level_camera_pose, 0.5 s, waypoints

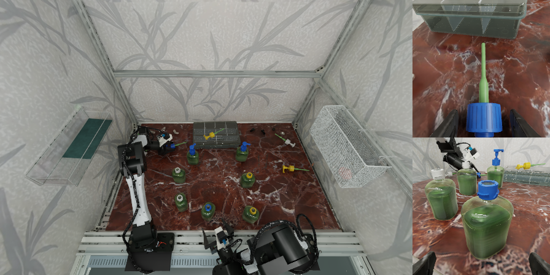R 24 832 174, -42 9 91, 91 0 42, 92. L -225 868 642, 81 50 30, 31 7 -95, 51. Camera 886, -1 77 64, 100 1 0
R506708293458509591591500542092 L444717410581550530531507405051

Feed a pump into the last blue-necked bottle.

R506708293458509591591501542092 L444717410581550531532507405000
